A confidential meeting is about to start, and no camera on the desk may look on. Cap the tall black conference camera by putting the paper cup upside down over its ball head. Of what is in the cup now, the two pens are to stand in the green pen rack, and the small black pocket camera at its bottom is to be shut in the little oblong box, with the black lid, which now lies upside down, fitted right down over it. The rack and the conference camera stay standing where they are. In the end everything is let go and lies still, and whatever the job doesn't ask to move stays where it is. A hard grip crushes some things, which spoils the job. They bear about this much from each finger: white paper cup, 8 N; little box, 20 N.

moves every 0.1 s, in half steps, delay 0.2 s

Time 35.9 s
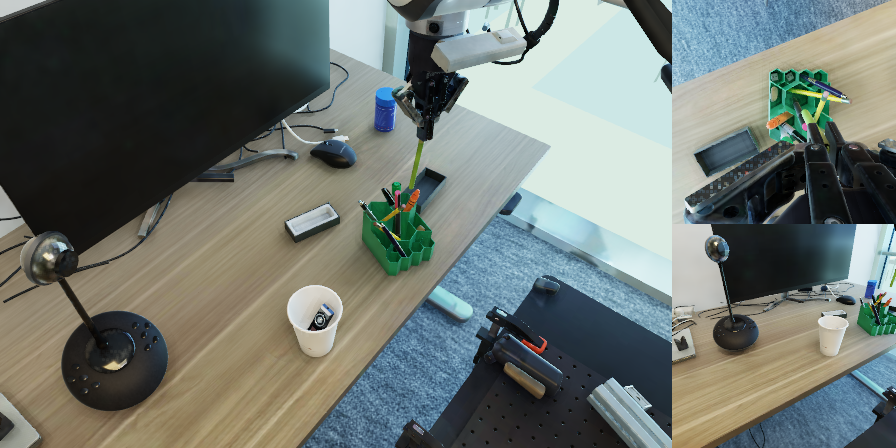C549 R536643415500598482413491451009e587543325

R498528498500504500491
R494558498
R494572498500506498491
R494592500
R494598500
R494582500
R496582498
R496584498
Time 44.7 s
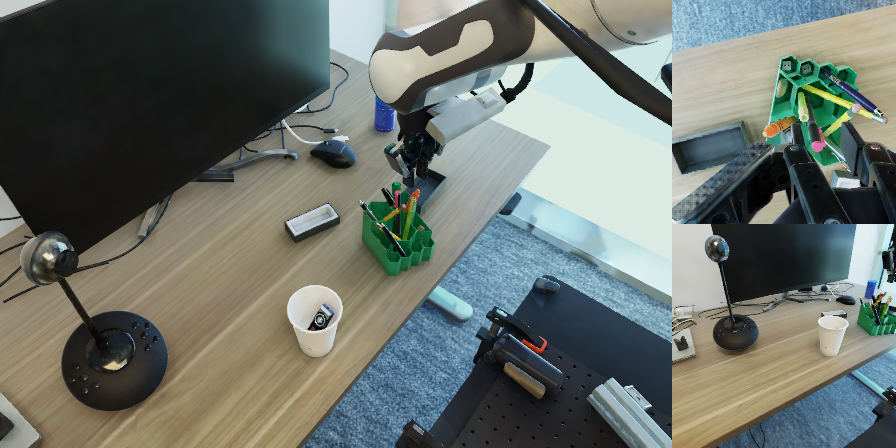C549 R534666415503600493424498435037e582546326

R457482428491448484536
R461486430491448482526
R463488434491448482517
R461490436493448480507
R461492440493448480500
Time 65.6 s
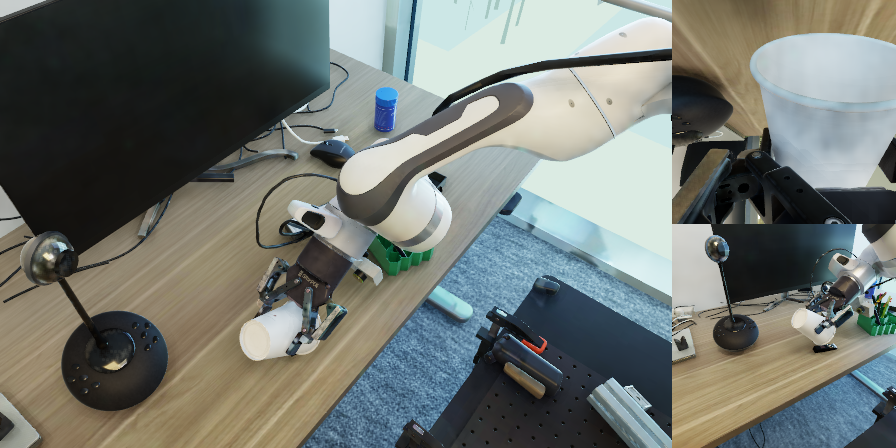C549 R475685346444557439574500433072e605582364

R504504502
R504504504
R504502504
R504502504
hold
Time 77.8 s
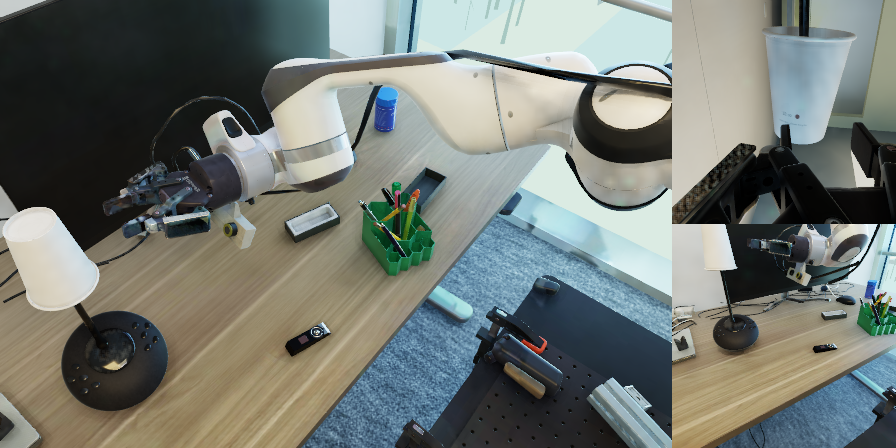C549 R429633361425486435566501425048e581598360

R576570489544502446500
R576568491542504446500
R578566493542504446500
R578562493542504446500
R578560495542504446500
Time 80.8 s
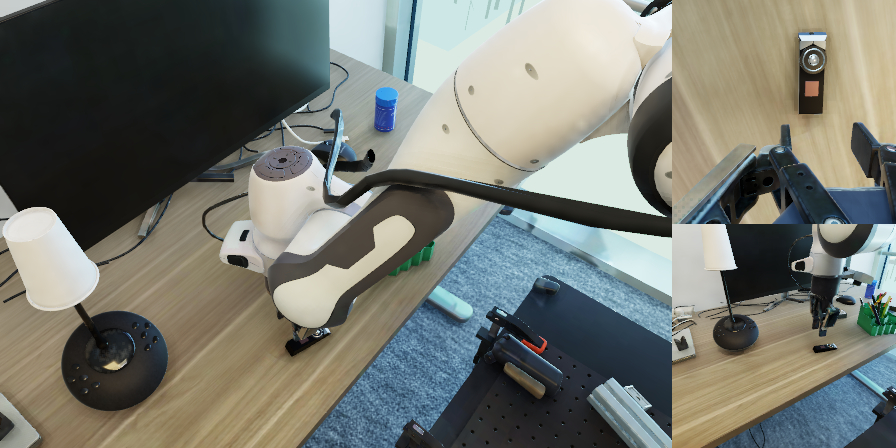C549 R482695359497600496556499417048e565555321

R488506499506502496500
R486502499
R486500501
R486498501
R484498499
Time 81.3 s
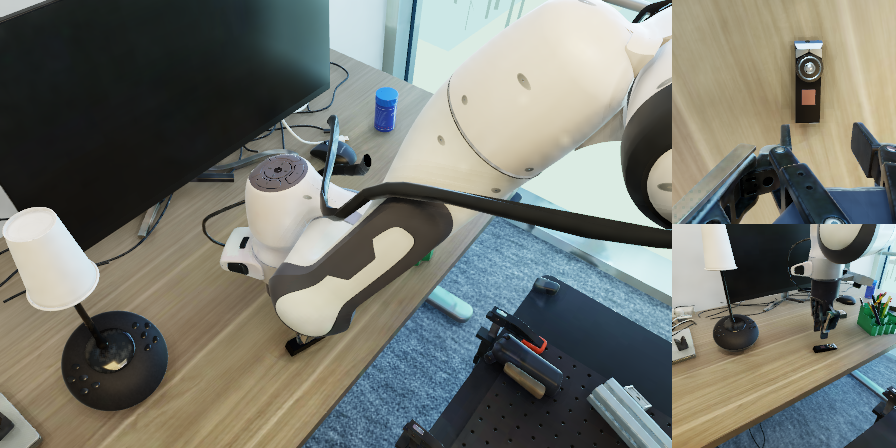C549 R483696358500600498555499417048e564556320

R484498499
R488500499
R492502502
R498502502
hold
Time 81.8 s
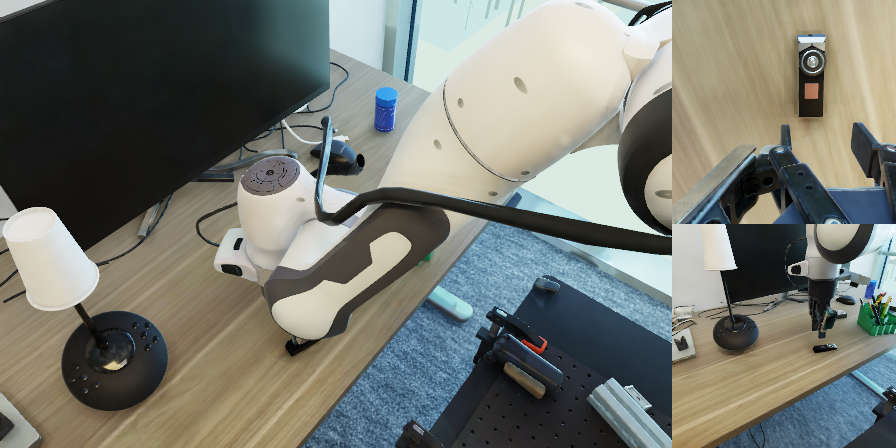C549 R481696358500600500555500416048e563556319

hold
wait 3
R519520511
R535536522
R539542526
R537550524
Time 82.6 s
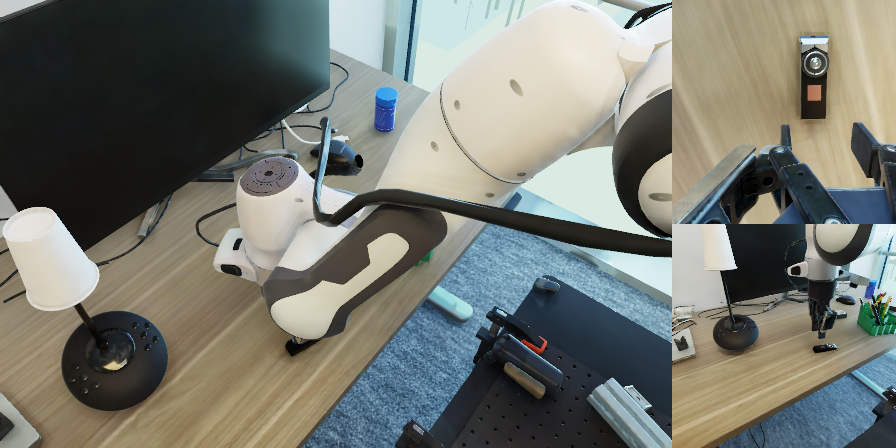C549 R482697359501600500554500416048e563557320

R531548521498494504500
R527544515498494504500
R516530509500494506500
R510526506500494506500
R506524500500494506500
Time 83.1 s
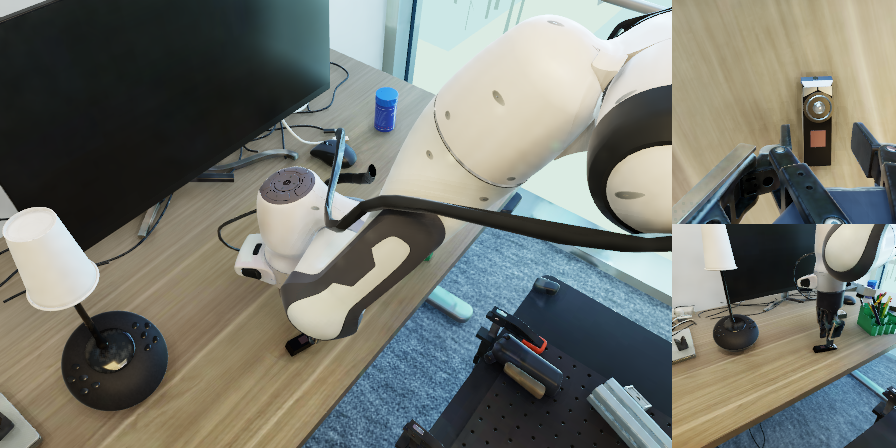C549 R488705363503600500553498415048e562560323

R506522500500494506500
R506522500500494506500
R506522502500494504500
R506522502500494504500
R504522502500494504500
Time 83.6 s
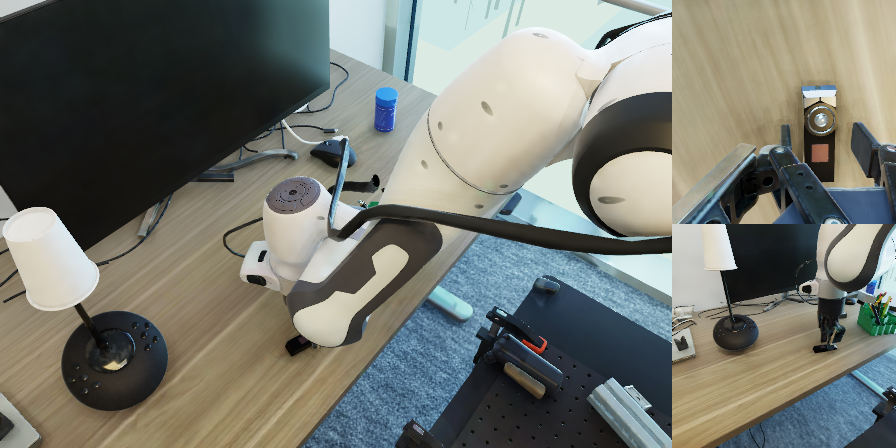C549 R489709363502600500553499415048e560562324

R502516502500494506500
R500510504500494506460
R498506504500494506460
R498502504500496506460
R498502504500496504465
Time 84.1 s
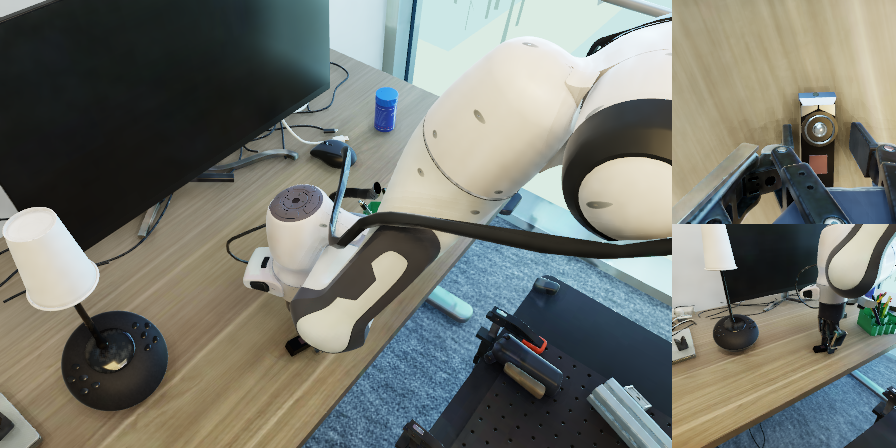C549 R490712363503600500554498416040e559564325

R500502504500496504475
R500502504500496504475
R502502502500498504475
R504502500
R506502498
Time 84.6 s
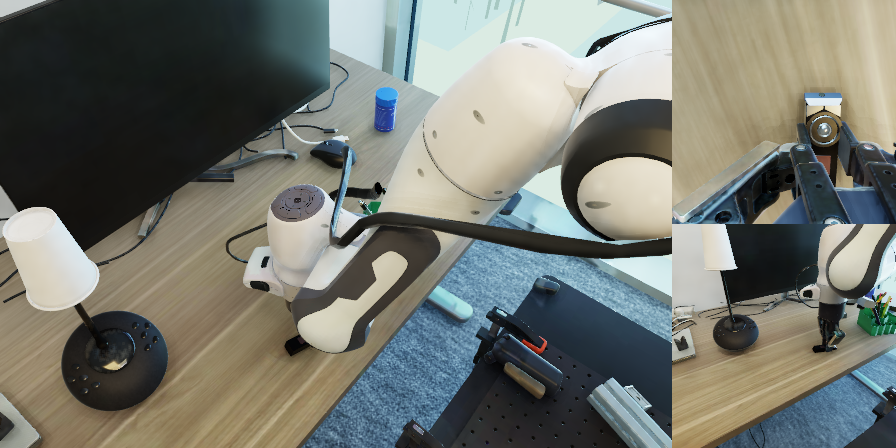C549 R489712363501600501555500417025e559564325

R506502496
R506502496
R506502496
R506502496
R506502496
R506502496
R506502496
R506502496
R506502496
R506502496
R506474500
R504446504
R503414526
R500386542
R499374562
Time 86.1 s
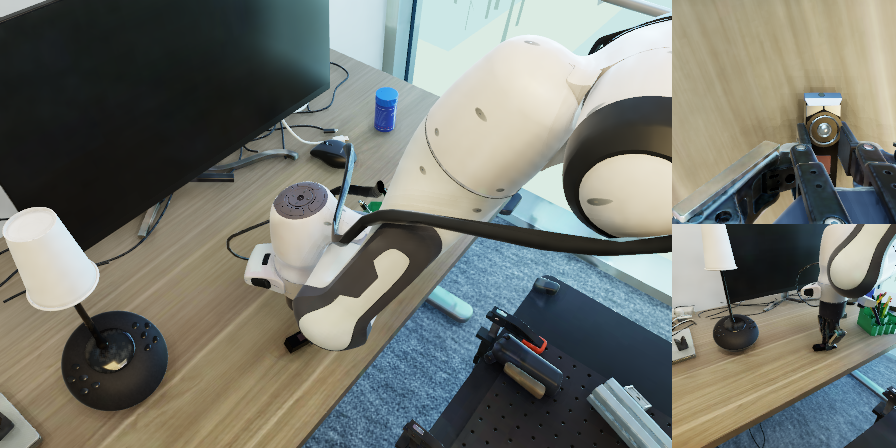C549 R489711365500600501556501417025e561563325

R493374576494502496490
R488402581494502496490
R482434581494504498490
R477460571494504498490
R473482571494504498490
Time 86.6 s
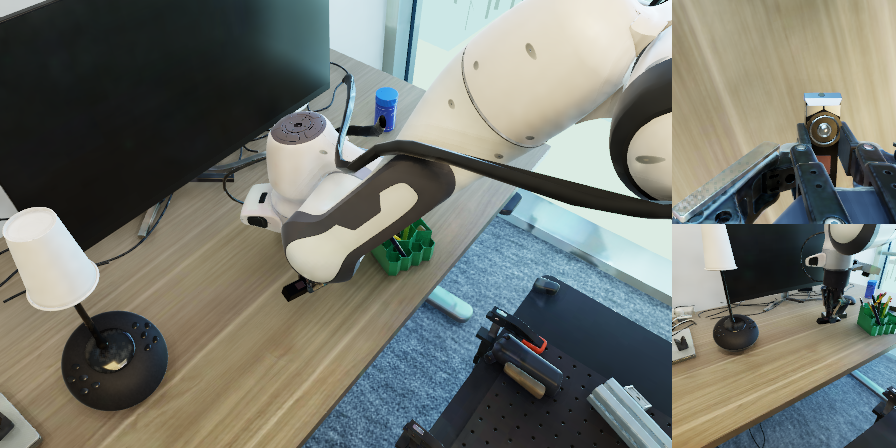C549 R488692381500600503555502417025e567557326

R467494576494504498490
R464500582494506498490
R462504586494506498490
R462504590494506498490
R464504584494504498490
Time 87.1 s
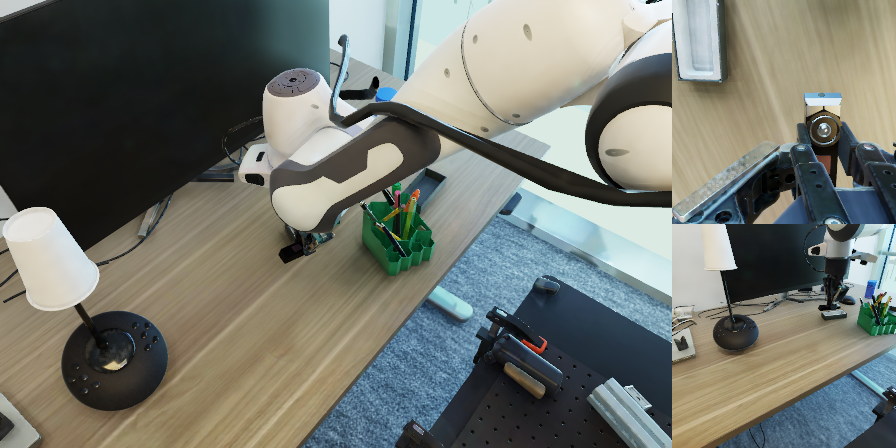C549 R486688396500600503554502416025e567562331

R469502563494504500490
R474506551494504500490
R480506541
R484506535
R485504531
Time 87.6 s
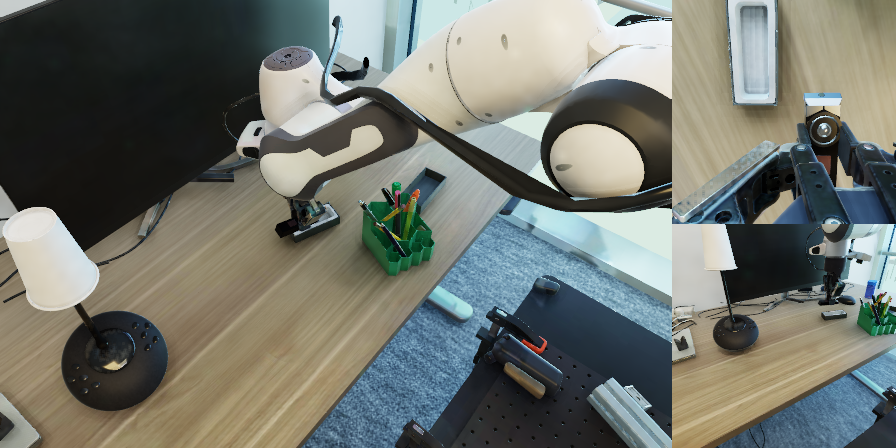C549 R484689411500600502552502414025e564572338

R487502521
R489500517
R489500513
R490498510
R490498508
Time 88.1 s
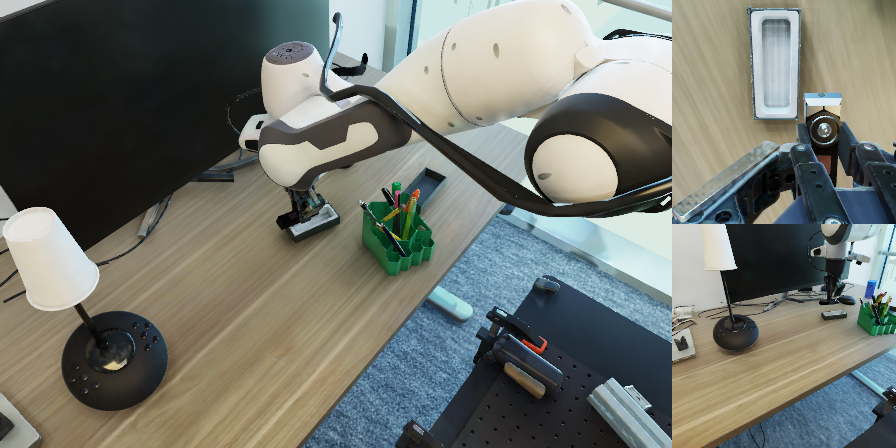C549 R484691417500600502551502414025e564577341

R492498508
R492500508
R492498504
R490496500
R490494496
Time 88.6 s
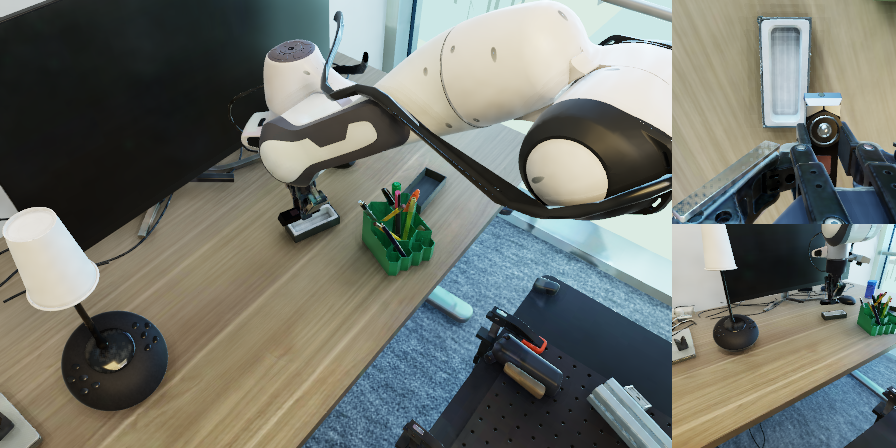C549 R484692419500600502551502414025e564579342

R490492492
R490492492
R490492492
R490494494
R490496494
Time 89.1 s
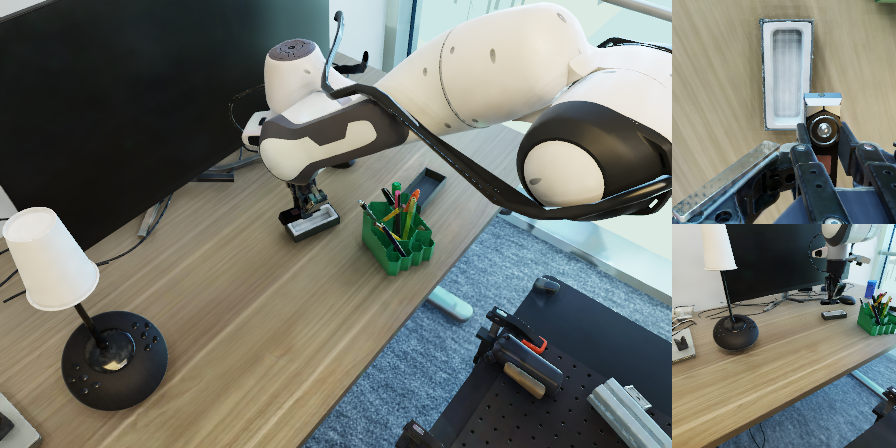C549 R484692420500600501551501414025e564580343

R494500494
R496502496
hold
hold
hold
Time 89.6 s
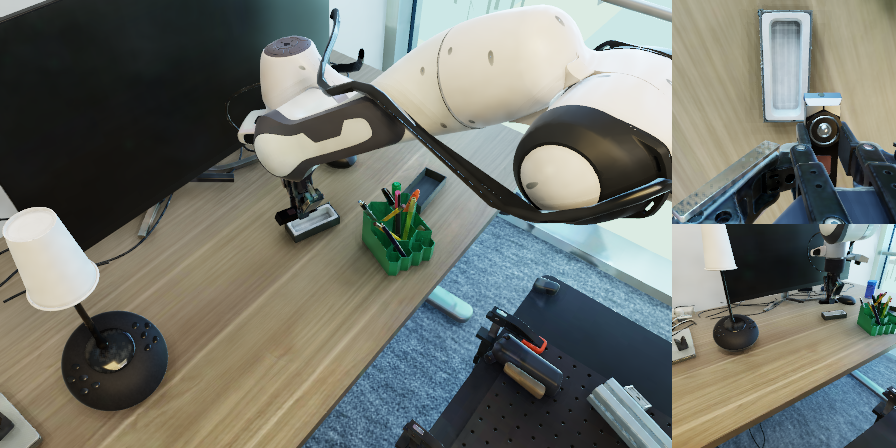C549 R483692419500600499551499414025e563581342

R504498502
hold
hold
hold
hold
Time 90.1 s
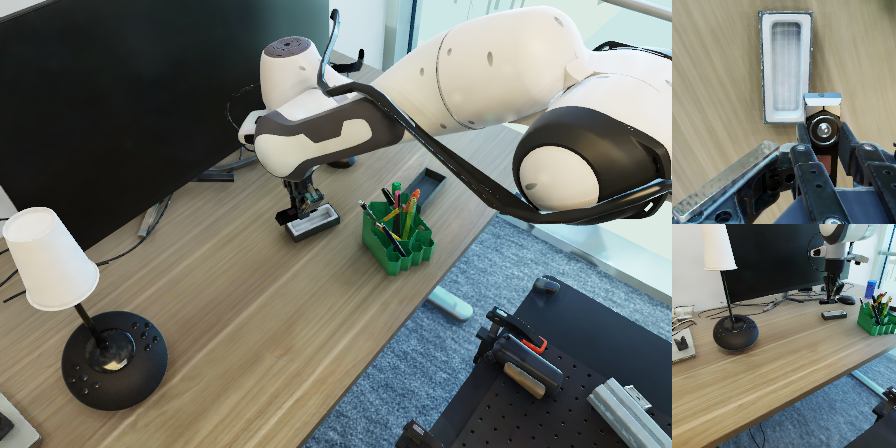C549 R483692419500600499551499414025e563581343

hold
R513514521
R524528543
R522530543
R522540547
R518542545
R516538543
R510538534
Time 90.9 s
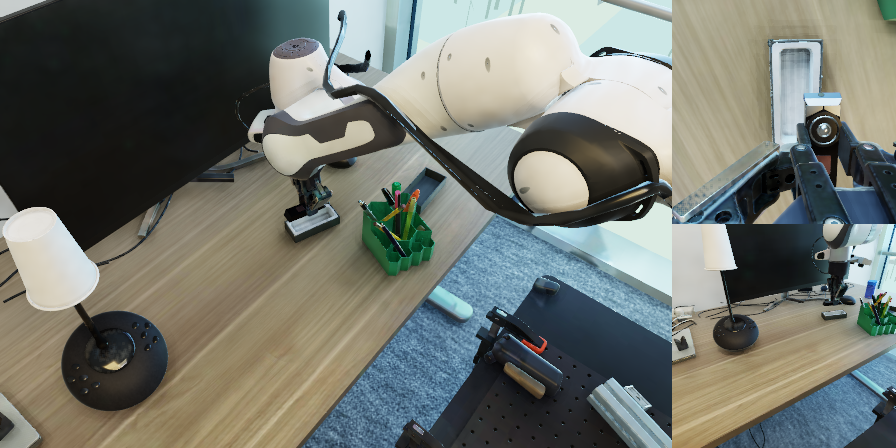C549 R487696425501600500550500414025e563584344

R505536524
R501532516500500502490
R499524512
R496522510
R496522510
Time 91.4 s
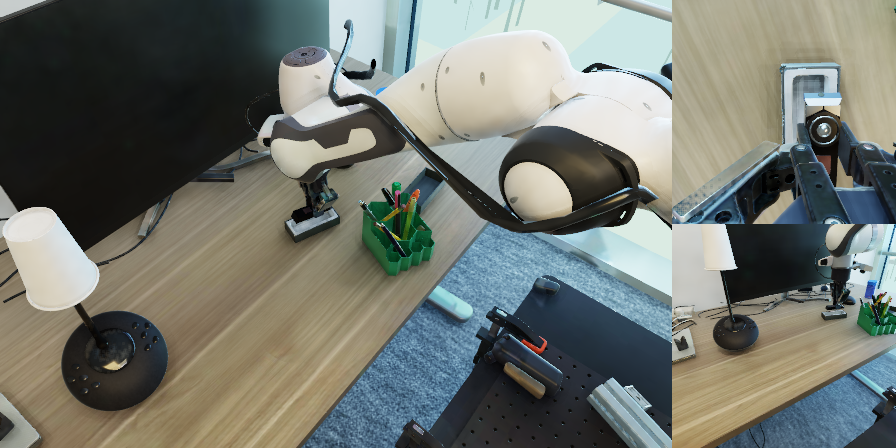C549 R490702429502600500550499414025e563590347

R498524510
R498526510
R496524510
R497518512
R495512512
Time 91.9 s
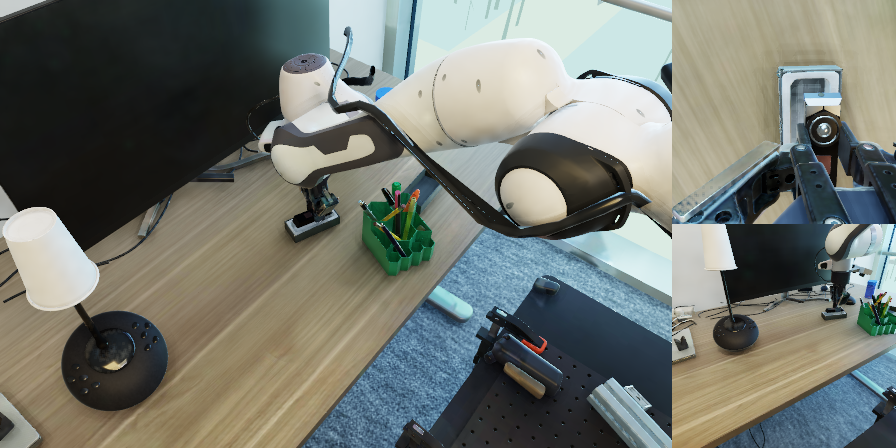C549 R490705428502600499550498414025e563592347

R495508512
R495506512
R495506512
R496506510
R498506508
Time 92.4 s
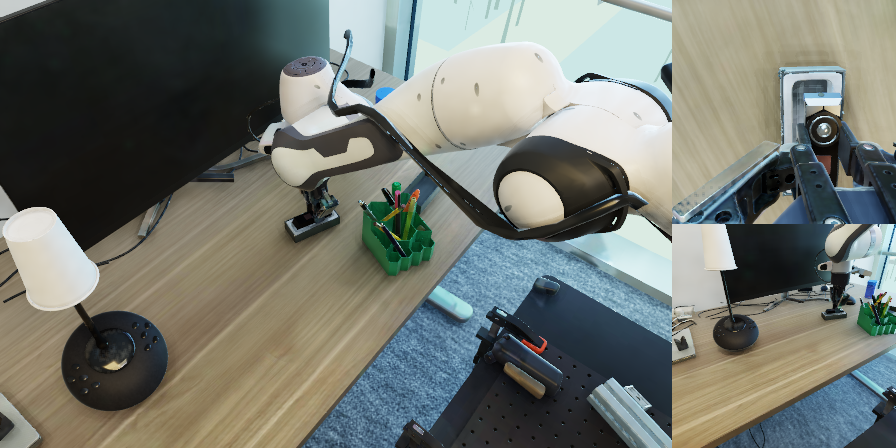C549 R490706429502600500550499413025e563593347

R500504504
hold
hold
R496498496
R498498496
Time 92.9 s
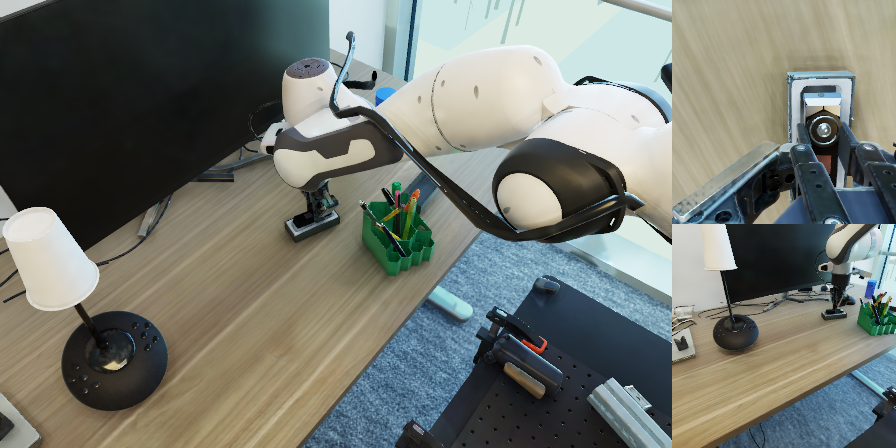C549 R490707430501600501550500413025e563594348

hold
hold
hold
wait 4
R502500500500500498514
R502500500500500498511
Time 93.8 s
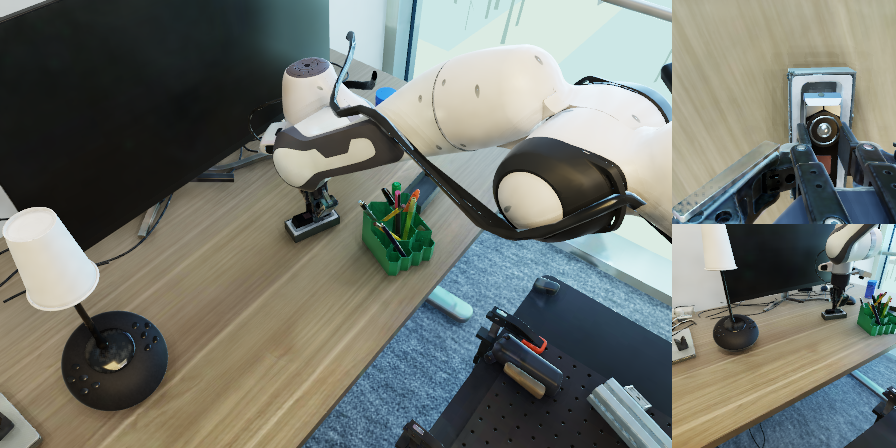C549 R489707430500600500550500414025e563594348

R502500500500500498511
hold
hold
hold
hold
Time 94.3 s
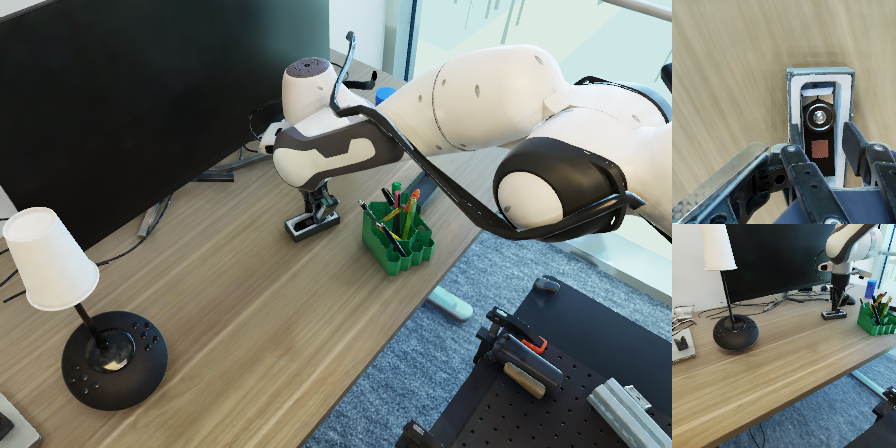C549 R489707430500600500550500414035e563594348

hold
hold
hold
hold
R500474500
R502448500500498500500
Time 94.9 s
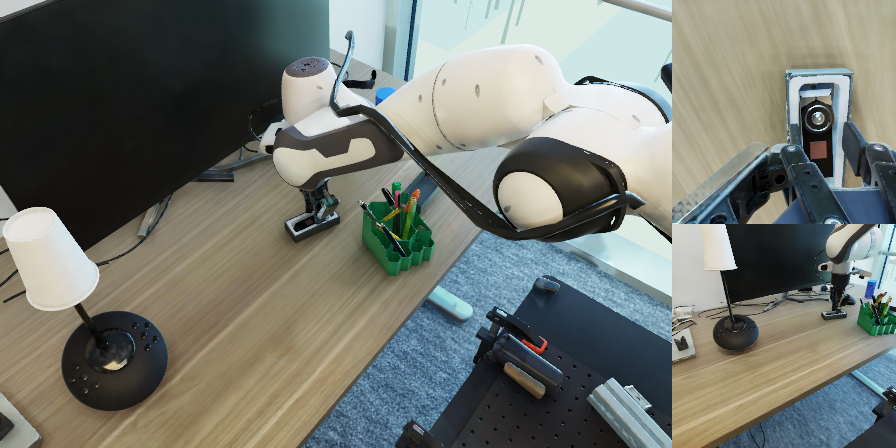C549 R490706430501600500550500414035e563594348

R508410500500496500500
R514378497498494500500
R524354495498490500500
R534346490498488500500
R550360494496486502540
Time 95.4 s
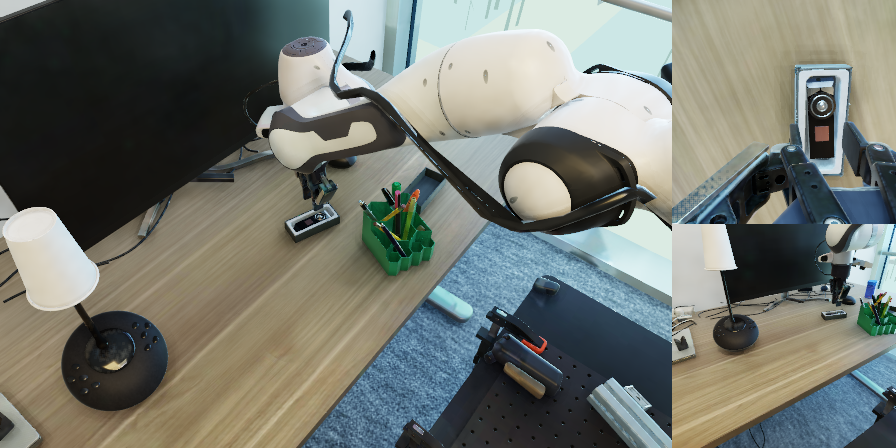C549 R489696432500600501552501414035e564589347

R564376499494486502540
R578410509492486504540
R587438518490486506534
R577462515490488506524
R575480519490488508514
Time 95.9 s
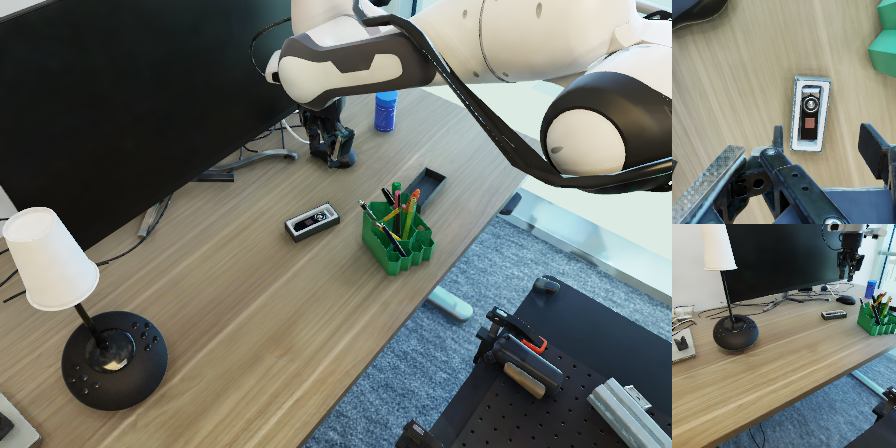C549 R496671437500600501558501418063e571576346

R571488519488488511500
R573490523489488513500
R577488529489488513500
R578486533489488513500
R574484533489488513500
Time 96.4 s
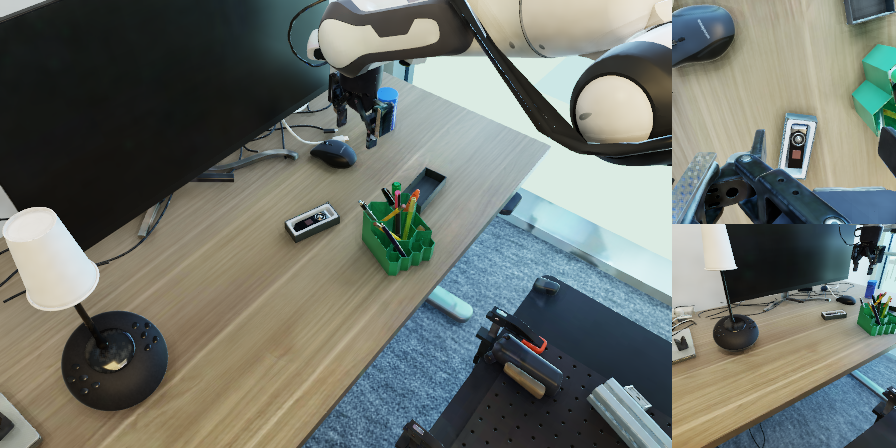C549 R511668445497600497563500423082e578573350

R572492533489488515500
R568502533489486517500
R551510526489488515500
R547532518487488517500
R543550512487486517500
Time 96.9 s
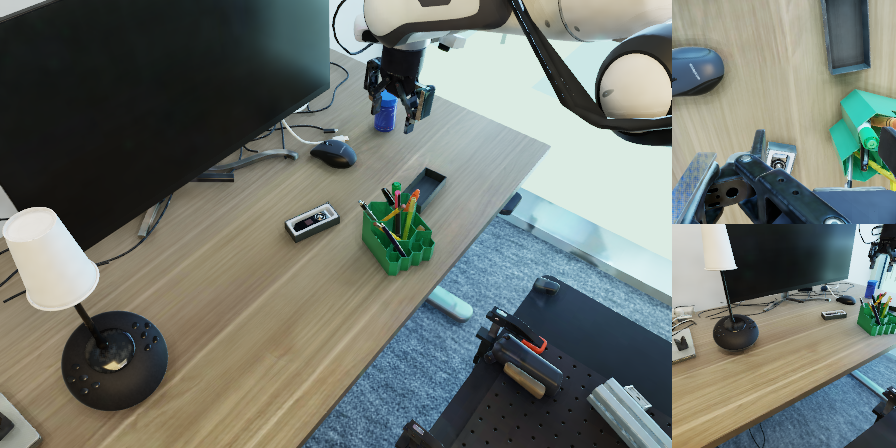C549 R528667453493599491569498428082e587574355

R530548507489488517500
R526560497489488517500
R520568489489488517500
R517570483489490517500
R507552486491492514500
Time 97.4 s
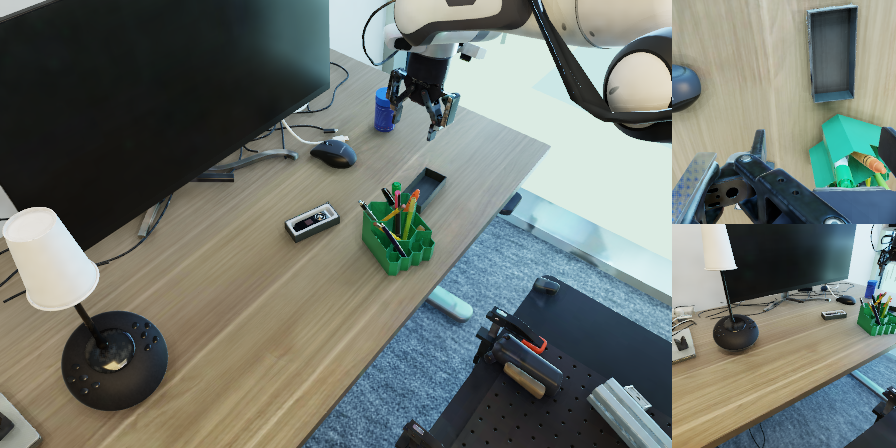C549 R539676455488598483574498433082e592578359

R505546488493494514500
R501540488495494512500
R501536488495496512500
R500534490495496512500
R498526492496498510500
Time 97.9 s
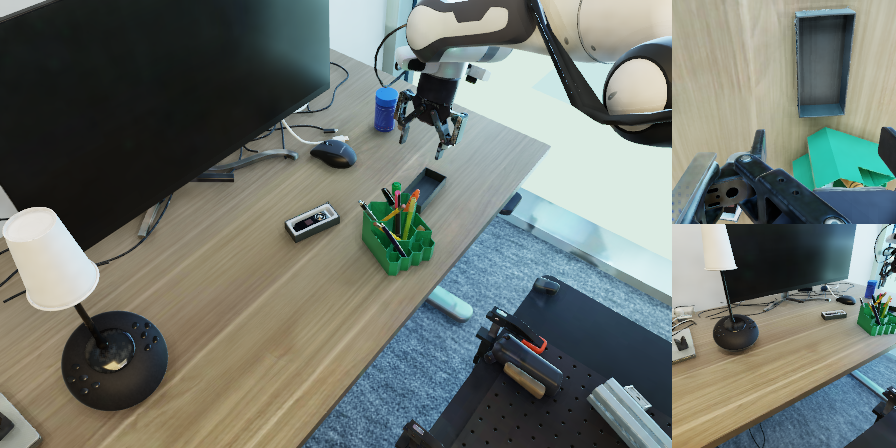C549 R543686453485596477578497437082e595583362

R496522494496498510500
R496518494498498510500
R494518494498498510500
R494516496498498510500
R496518496498500510500
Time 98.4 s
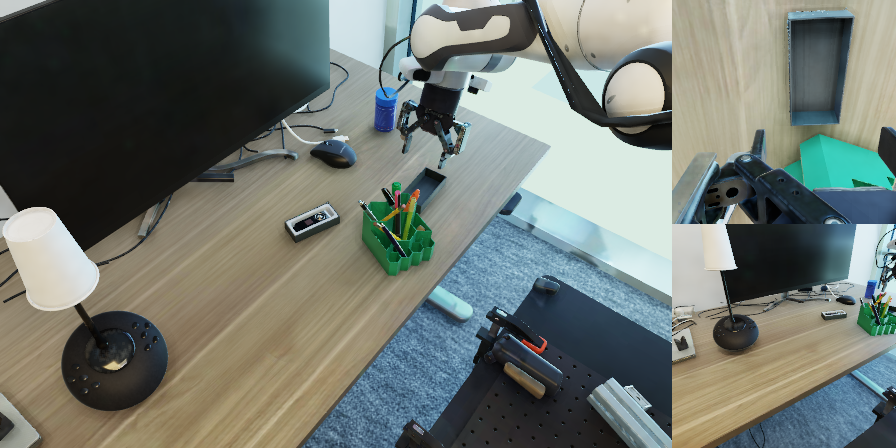C549 R544690451484595474579497439082e596585363

R496518496498500510500
R494514496498500510500
R492508498500500508500
R490504498500500508500
R488502501500500508500
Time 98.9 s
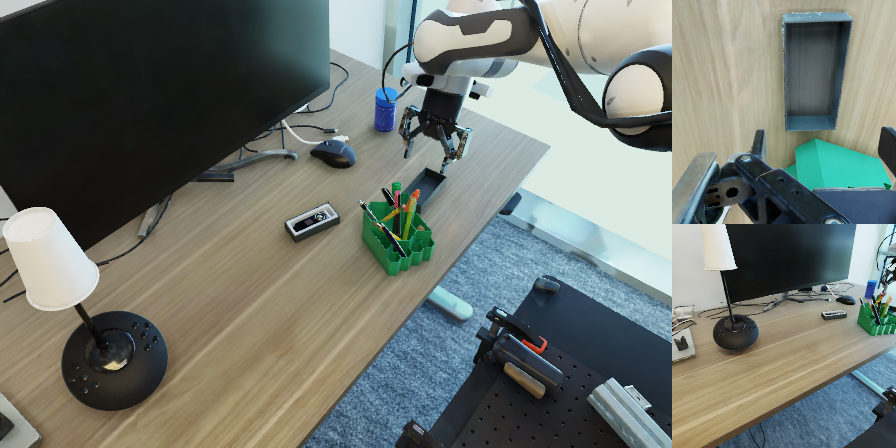C549 R545693451483595472580497440082e597586363

R488502501500502508500
R490502500500502508500
R492504500500502506500
R496504500
R498504498
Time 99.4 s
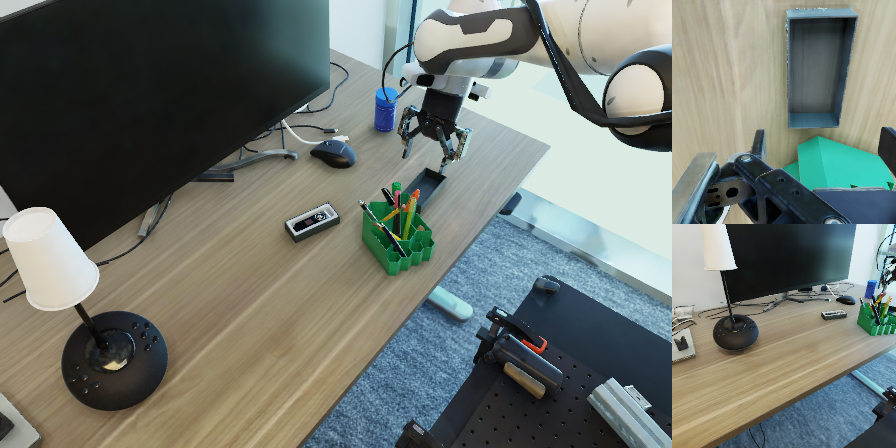C549 R544693450481594472580498440082e597586363

hold
hold
hold
hold
hold
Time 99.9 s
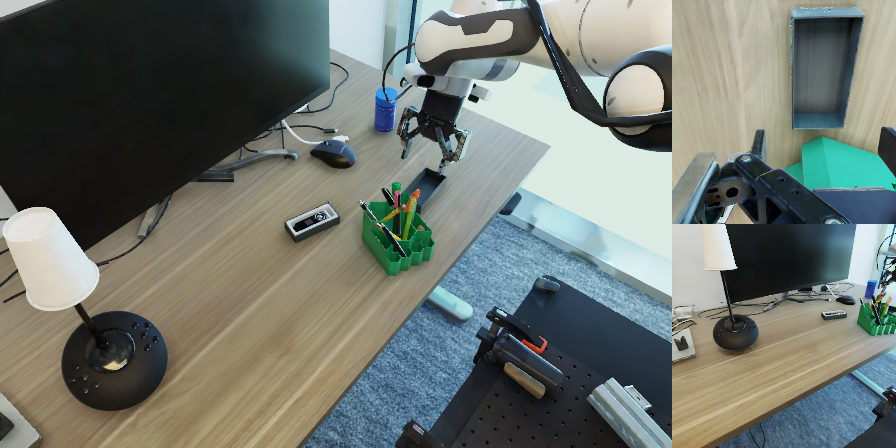C549 R544694451479594472580500439082e597587364

hold
R502496500
R502496500
R502496500
R502496500
R502496500
R502496500
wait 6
R508528502
R514550505500498498500
R514554507
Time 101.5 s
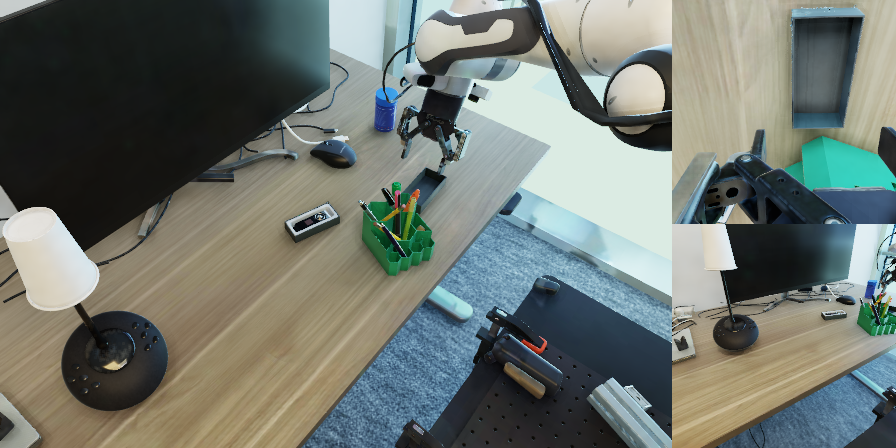C549 R544694451479594472580500439082e597587364

R513564511
R509564516
R507560520
R503546522
R501540522
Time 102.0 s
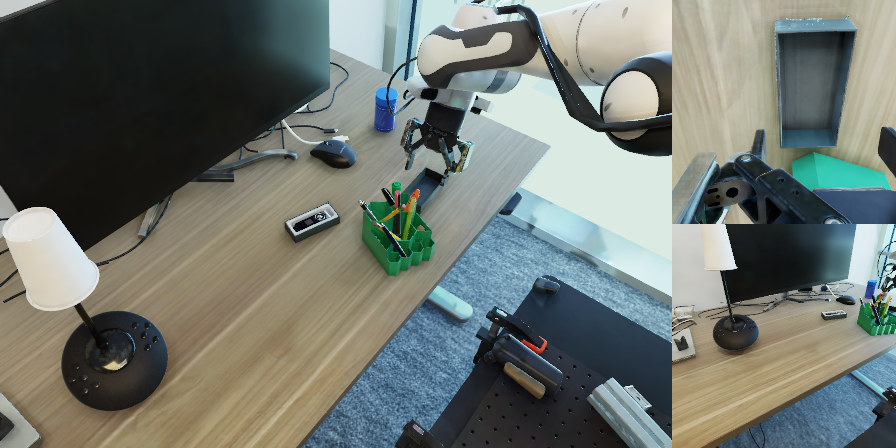C549 R547701449480593471580498440082e598589364

R499536522
R499536520
R499536520
R499534520
R497532520
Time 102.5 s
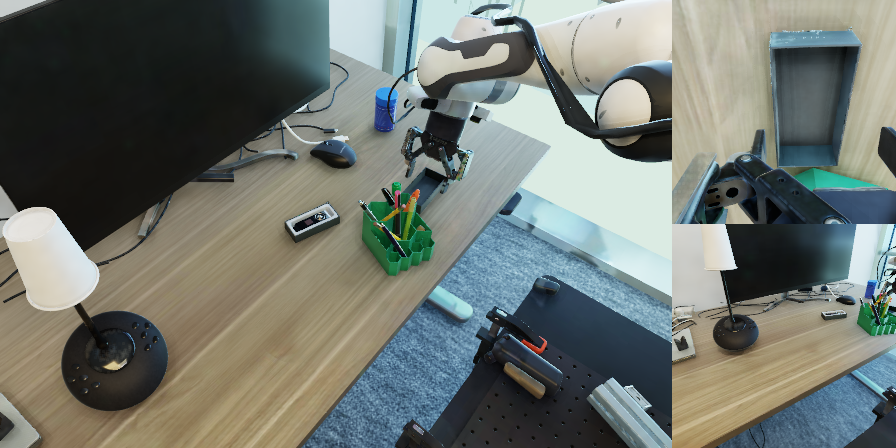C549 R547706449480593471580498440082e598592365

R497534520
R497530520
R497528520
R497524520506498500460
R497520522506498500460
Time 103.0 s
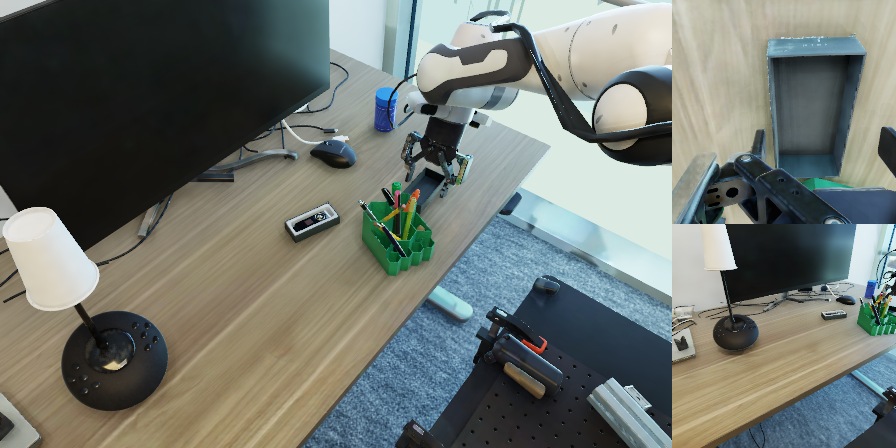C549 R547709449479593471580498439082e598594366

R497518520504498498460
R497518518504498498472
R497516516504498498482
R499514512502498498487
R498514510502498498487
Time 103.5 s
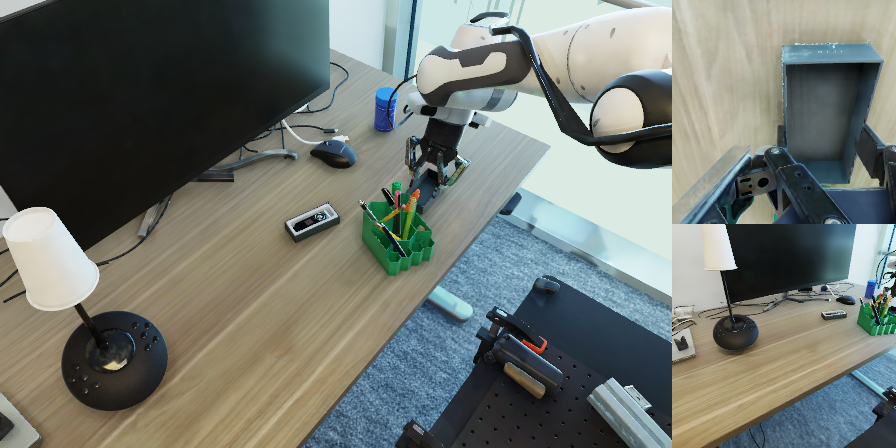C549 R547710450479594471580499440053e597596366

R498514508502498498487
R498514506
R500514504
R500514504
R500514502
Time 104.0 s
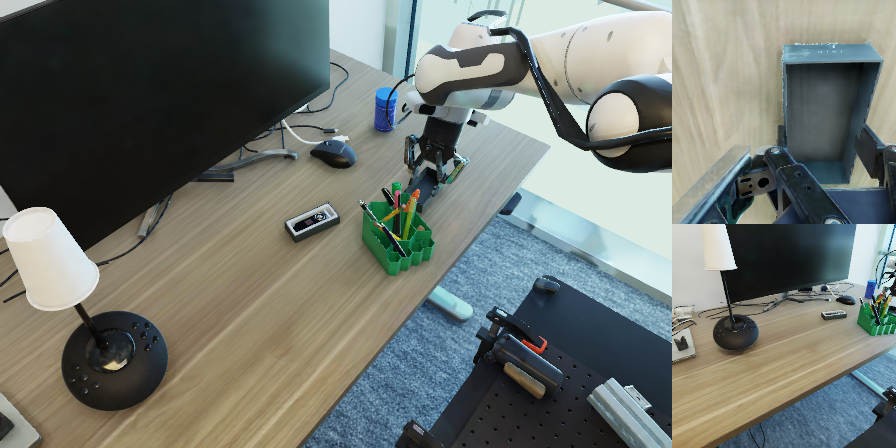C549 R547710451480594472580499440053e597597366

R502514502
R502514500
R502514500
R502514500
R502514500
R502514500
R502514500
R502514500
R502488500
R502462498
R502424494504496498490
R504388490508494496490
R505348478512488491490
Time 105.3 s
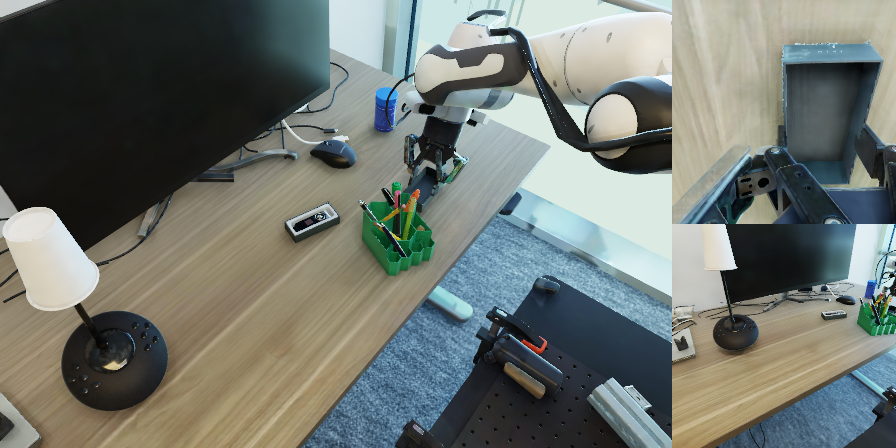C549 R547709452480594472580499441053e597596366

R510324462514484489490
R512358455510488490490
R518360445510486490490
R523360439511486487490
R519360427515484485490
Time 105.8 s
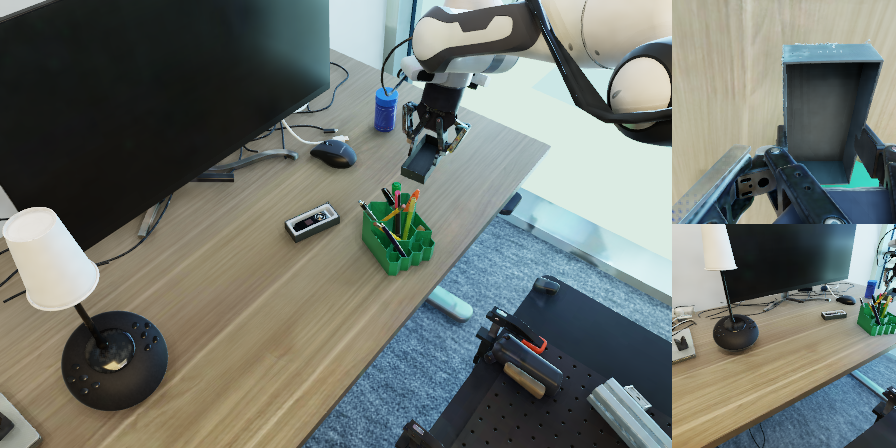C549 R545688453485597479584502446053e596581361

R512356417519482485490
R497372394525482483490
R489390376529482483490
R484422365529486483490
R486448360529490483490
